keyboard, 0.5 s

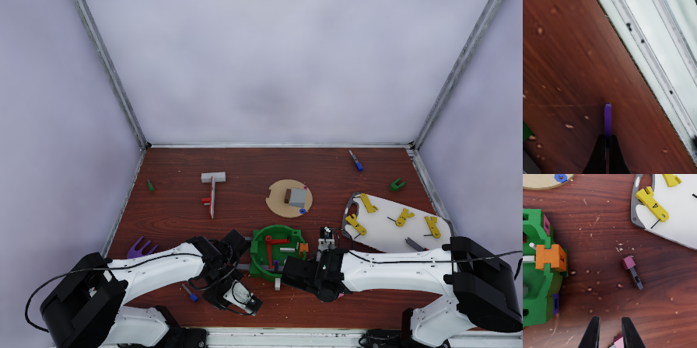R 170 774 333, 23 78 58, 97 -18 -15, 18. L -92 829 263, 23 97 -13, -55 2 -84, 5. Camera 862, -1 75 66, 100 2 0

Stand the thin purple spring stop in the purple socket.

R> d6 r3 w32 k8 q8 j1 x1 L> d42 r29 w22 k2 q3 l12 x5
